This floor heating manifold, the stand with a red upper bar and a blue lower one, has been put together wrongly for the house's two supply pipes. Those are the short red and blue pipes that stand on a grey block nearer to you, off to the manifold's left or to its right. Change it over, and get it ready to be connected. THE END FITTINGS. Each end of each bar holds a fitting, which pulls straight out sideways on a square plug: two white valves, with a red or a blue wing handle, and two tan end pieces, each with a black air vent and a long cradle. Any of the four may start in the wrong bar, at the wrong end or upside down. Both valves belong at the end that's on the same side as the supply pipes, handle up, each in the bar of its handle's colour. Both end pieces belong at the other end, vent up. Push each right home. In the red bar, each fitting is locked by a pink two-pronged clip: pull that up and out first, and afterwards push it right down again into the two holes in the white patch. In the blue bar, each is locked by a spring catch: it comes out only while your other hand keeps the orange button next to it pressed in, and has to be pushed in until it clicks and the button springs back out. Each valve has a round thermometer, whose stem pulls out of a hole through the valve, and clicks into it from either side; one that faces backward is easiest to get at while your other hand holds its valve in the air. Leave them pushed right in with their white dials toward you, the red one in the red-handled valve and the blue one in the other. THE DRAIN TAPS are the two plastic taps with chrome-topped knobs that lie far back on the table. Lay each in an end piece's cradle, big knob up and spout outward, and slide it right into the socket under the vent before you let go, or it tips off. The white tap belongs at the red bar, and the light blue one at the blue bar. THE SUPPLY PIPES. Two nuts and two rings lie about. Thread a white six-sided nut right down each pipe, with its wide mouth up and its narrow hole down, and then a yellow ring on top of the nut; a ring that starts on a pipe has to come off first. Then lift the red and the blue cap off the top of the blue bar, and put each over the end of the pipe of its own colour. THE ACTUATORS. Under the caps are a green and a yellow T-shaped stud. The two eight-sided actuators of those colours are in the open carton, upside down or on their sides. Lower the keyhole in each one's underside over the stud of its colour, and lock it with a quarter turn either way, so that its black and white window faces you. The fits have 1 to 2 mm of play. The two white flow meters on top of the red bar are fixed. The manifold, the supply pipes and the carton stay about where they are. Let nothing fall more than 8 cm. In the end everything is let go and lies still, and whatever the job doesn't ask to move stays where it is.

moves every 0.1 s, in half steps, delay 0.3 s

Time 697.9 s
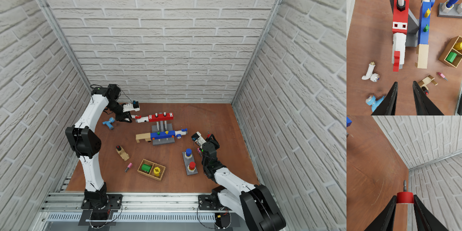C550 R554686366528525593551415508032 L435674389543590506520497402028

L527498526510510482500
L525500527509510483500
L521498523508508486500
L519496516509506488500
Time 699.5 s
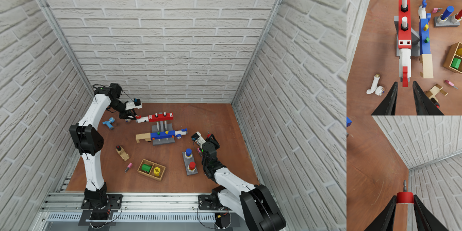C550 R554686366528525593551415508032 L440674394553584508514501401028

L499504498
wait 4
L499500498498498501523
L497500499498498501523
L497500499498498501513
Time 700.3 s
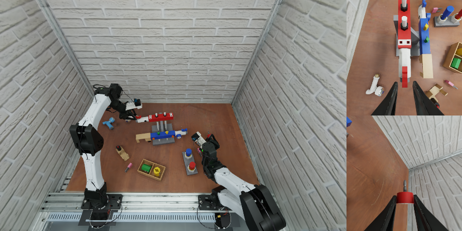C550 R554686366528525593551415508032 L440674394553584508514500401028

hold
hold
hold
L509512506502500499500
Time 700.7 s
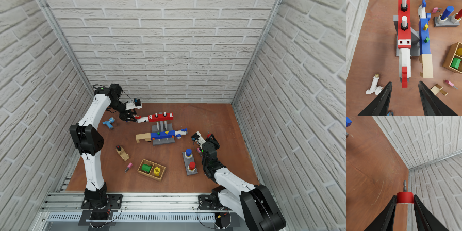C550 R554686366528525593551415508032 L440674394553584508514500401051

L518526515503500498500
L525536518505500497500
L530536522509500495500
L530530519509500495500
L526520517508498498500
L519504507505500497500
L511496498502500499500
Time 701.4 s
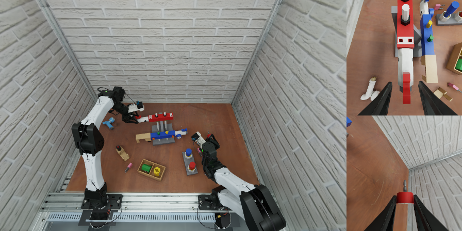C550 R554686366528525593551415508032 L443683395553584506513499401051

L505494497
L502494496
L502494496
L502494496
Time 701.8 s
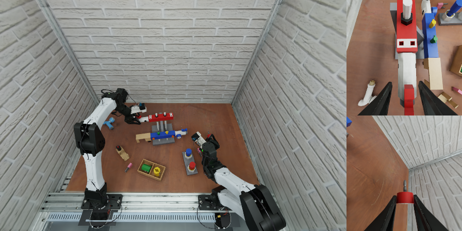C550 R554686366528525593551415508032 L445684395554584507513499401051

L502494496
L502494496
L502494496
L502492499
L502490499
L500490500
L500490500
L500490500
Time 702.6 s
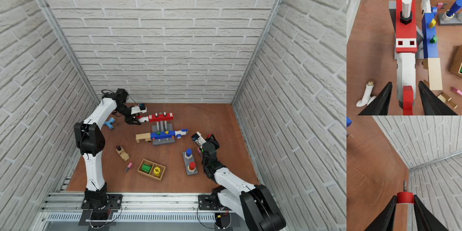C550 R554686366528525593551415508032 L445685395554584506514498401051

L500490500
L500490500503500498460
L500492500503500498460
L500492500502500499467
L501494502502500499471
L501494502502500499470
L501494502502500499471
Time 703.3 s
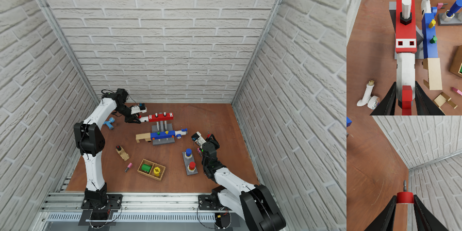C550 R554686366528525593551415508032 L445684395554584507514499401030

L501494502
L500494500
L500494500
L501494502
L500496500501500502490
L499496498500500504490
L497498499501500509490
L496498500500498512490
L496498500501498513490
L496500500498498513490
L498502501499498510490
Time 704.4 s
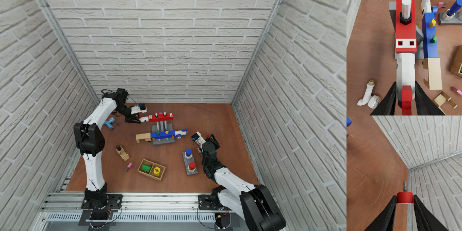C550 R554686366528525593551415508032 L445684395552585507514500401030

L499502503499500505490
L494504501
L487504501500502500490
L483504499
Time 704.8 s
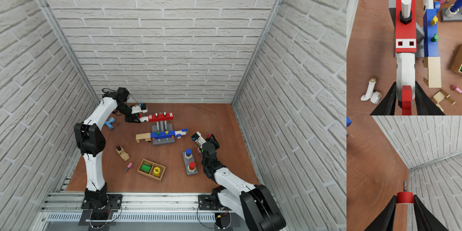C550 R554686366528525593551415508032 L445683395548587508514501401030

L480504498
L480504498
L485506498
L491506496
L493506497
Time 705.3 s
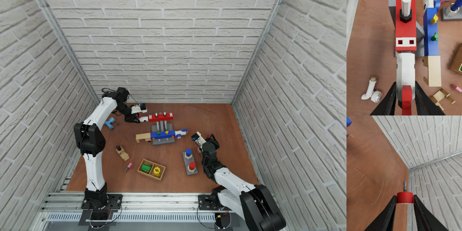C550 R554686366528525593551415508032 L443683395548588508514501401030

L493506497
L493506497
L496506498
L496506498
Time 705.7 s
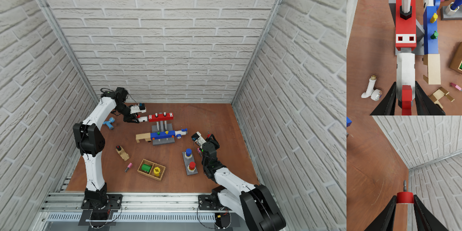C550 R554686366528525593551415508032 L443683395547588508514501401030

L501506497
L502506499
L502506499
L502504499
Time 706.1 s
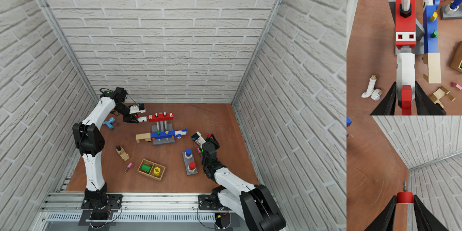C550 R554686366528525593551415508032 L442683395548587508514501401030

L502504499
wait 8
L487502498
L475502497
L466502495
L456502494
L464500494
L474500495
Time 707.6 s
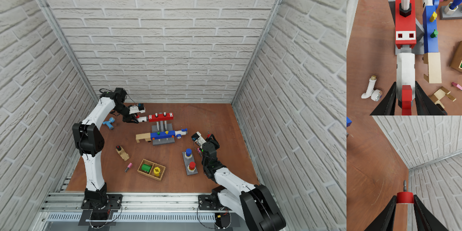C550 R554686366528525593551415508032 L441684394550586507513501401030

L486496497
L492494498
L491492501
L491490501
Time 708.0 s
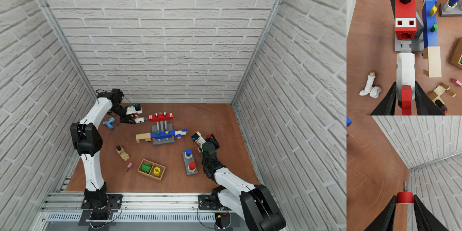C550 R554686366528525593551415508032 L437685394550587506513499401030

L491492501
L492492502
L492496502
L493500504
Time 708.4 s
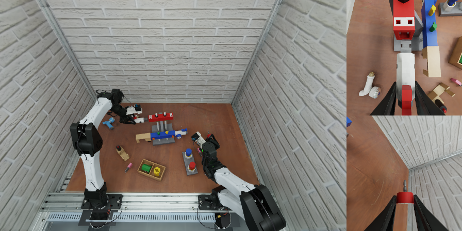C550 R554686366528525593551415508032 L437684393550587506513500401030

L495502503
L498500504
hold
hold
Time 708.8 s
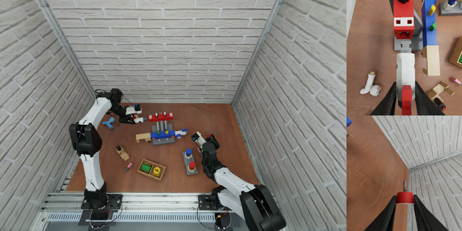C550 R554686366528525593551415508032 L436684393548587507513500401030

hold
hold
hold
hold
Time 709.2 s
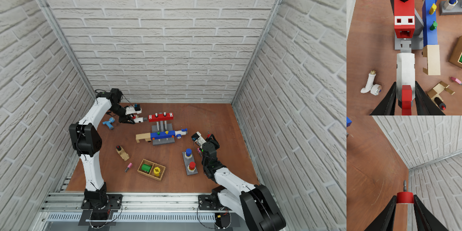C550 R554686366528525593551415508032 L436684393548587507513501401030

hold
L492498484505508511490
L485496467508516525490
L485486437517536548490
L489476413522552566490
R482512494490486506490 L520472401524566574490
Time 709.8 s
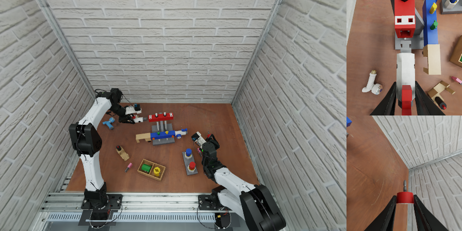C550 R554686366528525593551415508032 L435684393545589508512503401030

R465524488477472512490 L540474403525572576490
R428542466454448525490 L554488419528568574490
R398554447435430539490 L560498433532562572490
R378550426424418548490 L567504445542556570490
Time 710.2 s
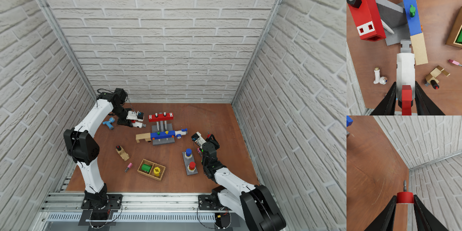C550 R553687365525529593552415512032 L440676379519597513479517404030

R370552405415414553490 L571502455550554568490
R373534394419414556490 L571500459558550561490
R376512392426416559490 L572496464562546556490
R386492393434418561490 L565496465563542551490
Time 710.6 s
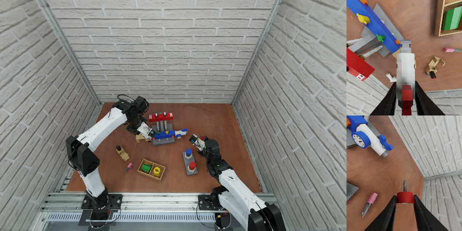C550 R540689360488552584556434549031 L455676365494596526440518422030

R392482395438420561490 L563494464563540546490
R400478397443420560490 L556494461561540543490
R408476399446422561490 L555492460559540539490
R419480409451430558490 L553488456559540536490
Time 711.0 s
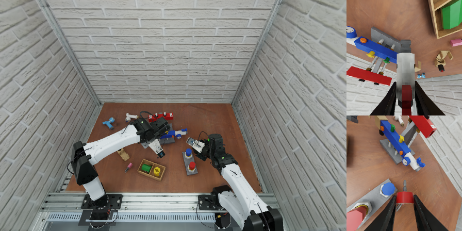C550 R526688349447565554546469583031 L469677354484584552415516449030

R430482416453436554490 L551486457557538533490
R438486425457444549490 L547488458555536532490
R446486434460450545490 L545490459553534529490
R444488443466460540490 L532504464540528527490
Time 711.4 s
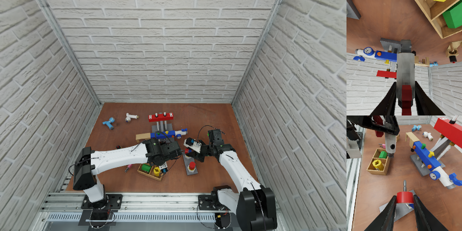C550 R515689340421559516521501598031 L479678343487567574403509475030

R439486450470466535490 L523518468529524525490
R441486464478478522490 L510518485520514518490
R445488479487490513490 L501514497517506516490
R463486490491498508490 L499508505514502512490
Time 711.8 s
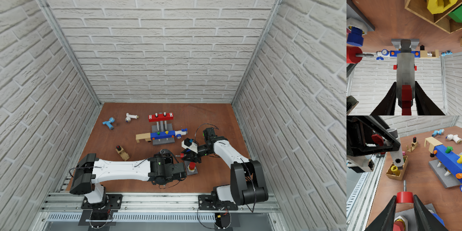C550 R508691334413548491500520598031 L486678334497554584400502495030

R479486492491500508490 L499506505515500510490
R492490486490500506490 L499508505512500509490
R495492480489498505490 L499508505512500509490
R498494478489498505490 L497508507512500509490
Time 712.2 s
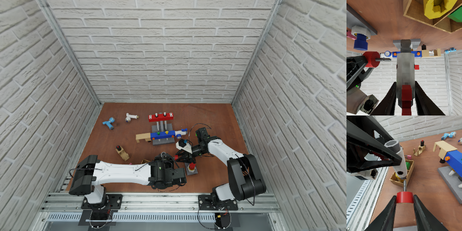C550 R502691334412545487496520598031 L487679333498552585400500498030

R497494476489498505490 L498508504509500506490
R497494476489496505490 L498502501505500504490
R498494480490496503490
R499496487493498504490
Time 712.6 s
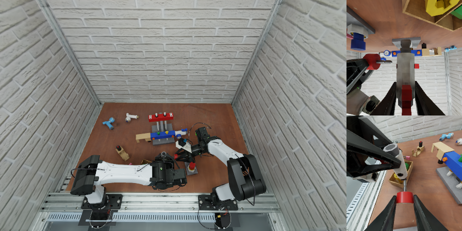C550 R502691334412545487496521598031 L486680334496548587400497497030

R500496493
R500498496
hold
hold
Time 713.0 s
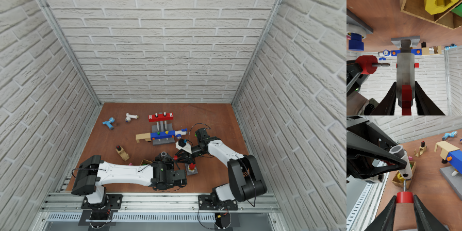C550 R501690332411543484495525597031 L486680334496547588400497497030

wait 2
R494498506504502502490
R486496508506504506490
R487496510505504504490
R490494511505502504490
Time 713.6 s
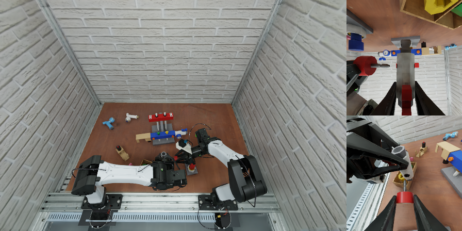C550 R501690331411543484495525597032 L486680334496547588400496497030

R494494513
R497496511
R498498508
R498498508
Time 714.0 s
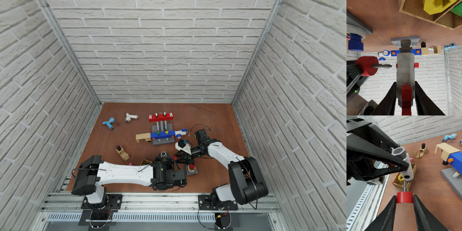C550 R500690331410541485495524597031 L486680334496547588400496497030

R498498508
R499498505
R499500505
R499500503
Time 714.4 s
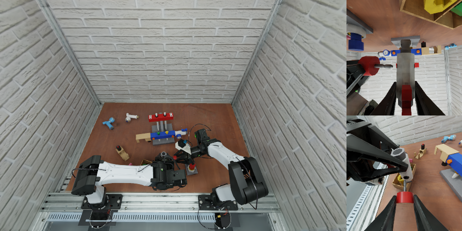C550 R500689332410541486495523597031 L486679334496547588400496497030

hold
hold
hold
R493500504498502501490
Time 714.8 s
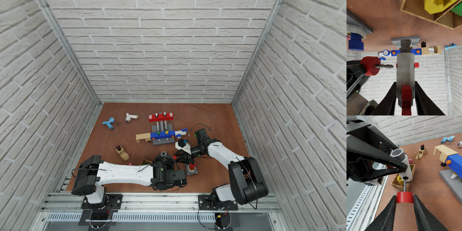C550 R500689332410541486495522597031 L486679334496547588400496497030

R487498506498502504490
R489498505
R493500500
R500506496
R502508492
R495508491
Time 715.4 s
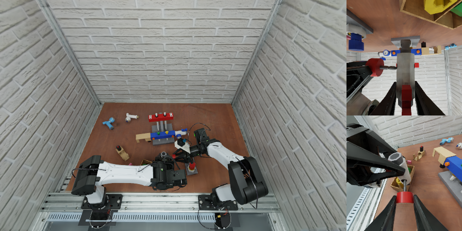C550 R498688333409539487496522597031 L486679334496547588400496497030

R491508494
R486506492
R485506490
R488508491 L505500501
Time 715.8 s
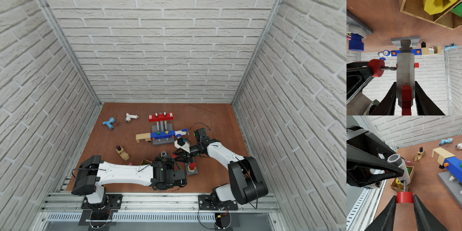C550 R498688334409539487496523597032 L486680334495547588400495497030

R493508492 L508500502
R496506493 L510500501502500492490
R499506494 L511500503502500492490
R499506494 L511500503502500492490
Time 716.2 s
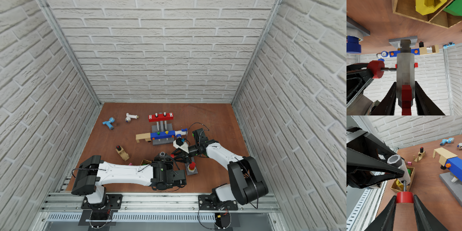C550 R496688333409538487496525597031 L485680334494548588400492497030

R499506494 L511500503502500492490
R499506494 L510498501502500492490
R499504494 L510498501502500492490
R497504495 L510496501502500492490
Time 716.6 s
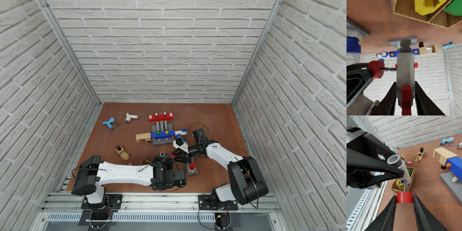C550 R496689333408538487496525597031 L485680334494548588400492497030

R497502495 L510496501502500492490
R497502495 L510494501502500492490
R499502494 L510494501502500492490
R499500494 L510492501502498492490
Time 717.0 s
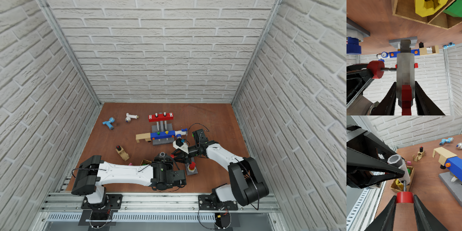C550 R496689333409539488497523597031 L485680334494548588400492498030

R499500494 L510492501502498492490
R497500495 L510492501502498492490
R498500497 L510492501502498492490
R498498497 L510490501502498492490
R498498497 L510490501502498492490
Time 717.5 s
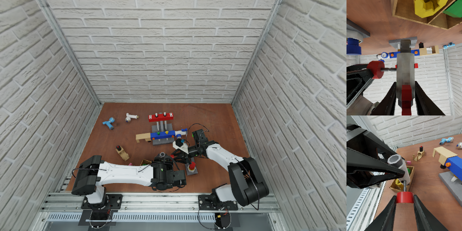C550 R496689333409540488497523597031 L485681334494548587400491498030

R498498497 L510490501502498492490
R508504493497496499490 L510490501502498492490
R515510491 L510490501502498492490
R522516487496496500490 L508490502502498492490
R528518488494496501490 L508490502503500493490
R521514492492498502490 L503492501
R516512495491500501490 L487496501502500508490
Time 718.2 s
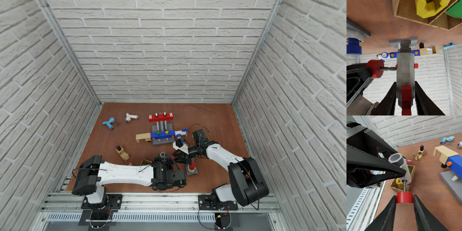C550 R497690332410541488497522597031 L486681334495548588400494497030

R513514499490502499490 L476498503502500515490
R513514502491504496490 L473498502501500518490
R513514502491504496490 L473498502501500518490
R513514502491504496490 L476498503500500516490
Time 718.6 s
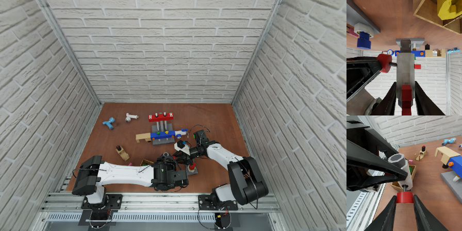C550 R498690331409539486494521598031 L490680334500548588400503498030

R513514502491504496490 L478498502502500515490
R513514502491504496490 L480498502501500513490
R510512501491504496490 L485498502501500509490
R510510501492504495490 L489498502
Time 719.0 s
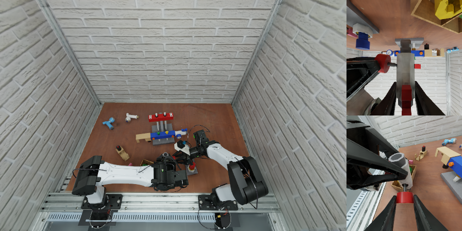C550 R498690331409539486493521598031 L489680334498548588400500498030

R499506503495504496490 L495500503
R490500506
R489498509 L499506498
R490494511505502501490 L500506496
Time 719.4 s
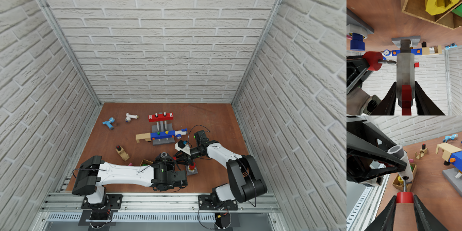C550 R499692331409539485495526596031 L487679334496546589400496497030

R492494507505500501490 L501506495
R493494504 L502506496
R493494504 L502508496
R493494504 L502508496
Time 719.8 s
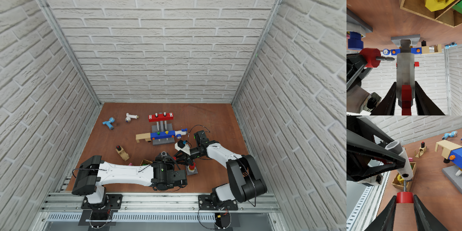C550 R499692331409540485497527596031 L486679334496546589400496497030

R493494504 L502508496
R493494504 L501504497
R495494503
R496494505
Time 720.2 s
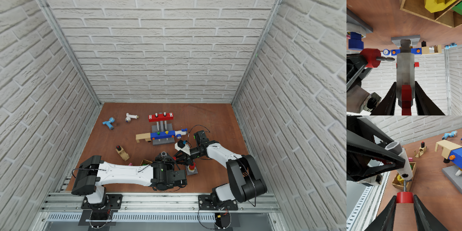C550 R499693331410540485496527596031 L486679334496547588400496497030

R498496504
R498496501
hold
hold
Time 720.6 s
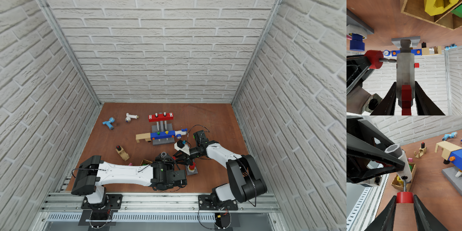C550 R498692332409540486496526596031 L486680334496547588400497498030

hold
hold
hold
hold
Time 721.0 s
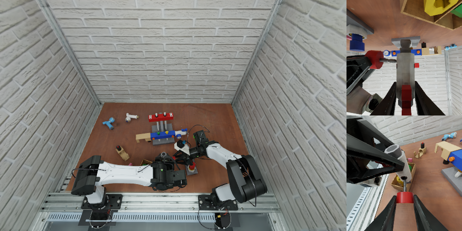C550 R498692332409540486496526597031 L486680334496547588400497498030

hold
R507496496499498498490
R515492493499498494490
R521488492497498490490
R522484494498496489490
R516484504500498493490
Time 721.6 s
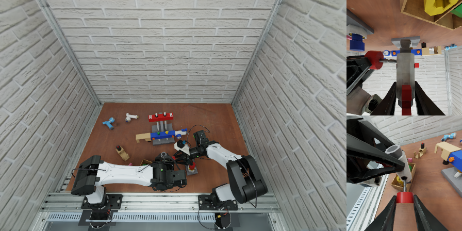C550 R499692331410540485496526596031 L486680334496547588400497498030

R511490507502500496490
R506494510
R505494516504502500490
R498492515
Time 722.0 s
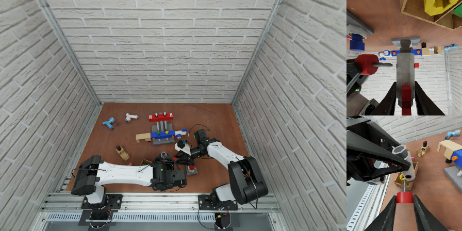C550 R500690330411543483495527596031 L486680334496547588400497498030

R493492516
R495492515
R498492515
R499494510
R499494510
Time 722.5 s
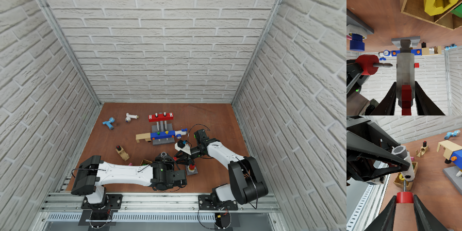C550 R500690331411543484495526597031 L486680334496547588400497498030

R499494510
R499494510
R500494507
R500494507
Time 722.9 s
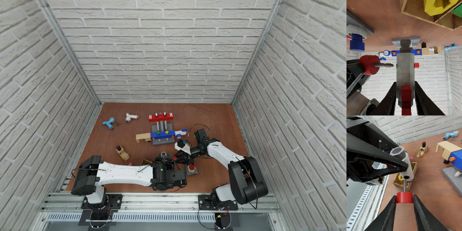C550 R500690331411543485496526597031 L486680334496547588400497498030

hold
hold
hold
R501504497
